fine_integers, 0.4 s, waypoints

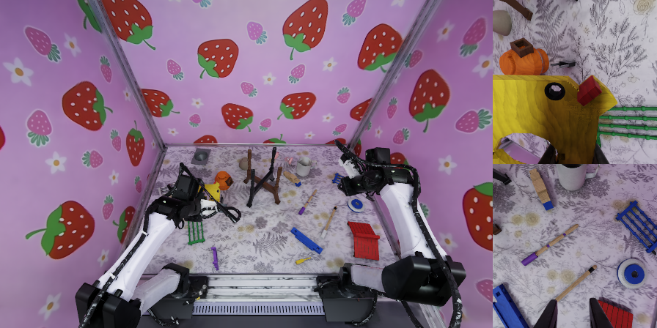R 307 -318 229, 48 12 -87, 27 -96 1, 26. L 252 229 177, 49 -14 -86, -86 5 -51, 29. Camera -124 55 882, 64 0 -77, 0 -100 -1
30657,-31820,22895,-29546,-4053,-7890,2635,25177,22926,17682,-18741,20590,-6578,2888

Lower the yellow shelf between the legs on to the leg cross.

31511,-28227,25642,-28464,-4350,-7667,2596,26713,18776,22407,-15784,21062,-8685,0
